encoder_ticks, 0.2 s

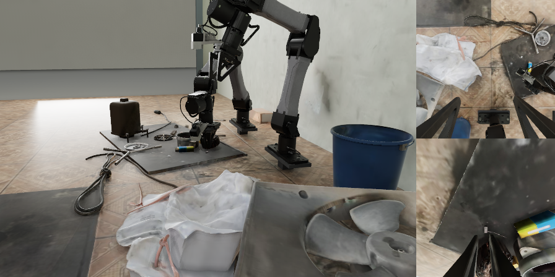R joints 48 120 82 -52 -1 -5, 247 41 38, -3 2 -100, 80 -60 -4, 21. L joints 13 77 98 -85 6 11, 273 296 333, 42 1 -91, 0 -100 0, 92. Camera 506 1255 410, -20 -94 -27, -98 21 0
2594,3411,2987,1451,2031,1992,21,2191,2929,3160,1080,2113,2176,92

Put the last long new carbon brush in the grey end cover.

2585,3417,2964,1482,2035,1995,22,2191,2929,3160,1080,2113,2176,92
